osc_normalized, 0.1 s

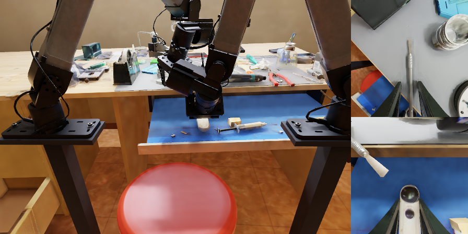R 203 -33 -52, 72 5 -69, 7 -100 0, 36. L 301 74 17, 25 32 -91, 79 -61 0, 34. Camera -414 1 270, 88 7 -48, 6 -100 -3

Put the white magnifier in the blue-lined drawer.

[0.000, 0.000, 0.000, 0.000, -0.004, 0.003, 1.00, -0.001, -0.003, 0.003, 0.000, 0.000, 0.000, 0.26]
